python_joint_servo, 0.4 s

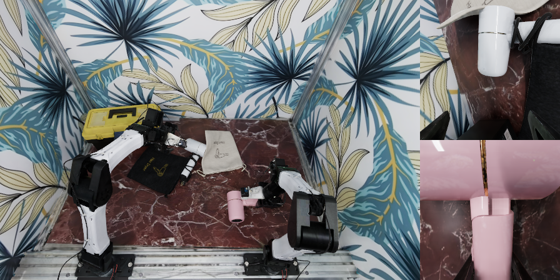R joints -7 87 46 -51 -17 -98, 229 -283 27, 0 30 -95, 100 1 0, 33. L joints -19 117 97 -33 14 91, 491 89 129, 46 -42 -78, -74 29 -60, 88. Camera -111 -58 886, 62 -2 -78, -1 -100 2
right.servo_j([-0.128, 1.515, 0.809, -0.887, -0.305, -1.717])
right.gripper.move(0.033)
left.servo_j([-0.333, 2.038, 1.695, -0.569, 0.242, 1.592])
left.gripper.move(0.088)

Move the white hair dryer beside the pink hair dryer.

right.servo_j([-0.125, 1.535, 0.803, -0.877, -0.347, -1.725])
right.gripper.move(0.000)
left.servo_j([-0.330, 2.273, 2.042, -0.848, 0.363, 1.630])
left.gripper.move(0.089)
